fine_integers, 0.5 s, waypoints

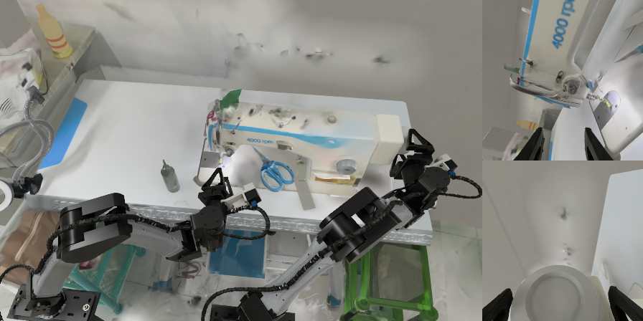R 482 -632 133, 100 6 1, 1 2 -100, 93. L 339 -137 108, 100 0 -1, -1 -36 -93, 42. Camera -164 -241 931, 56 6 -83, 10 -99 0
48207,-63175,13255,-12180,11679,-11477,9283,33851,-13716,10813,-14843,10169,-14732,4165

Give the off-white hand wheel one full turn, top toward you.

48141,-65108,13824,-12755,12048,-11170,9320,33851,-13716,10813,-14844,10165,-14732,4196
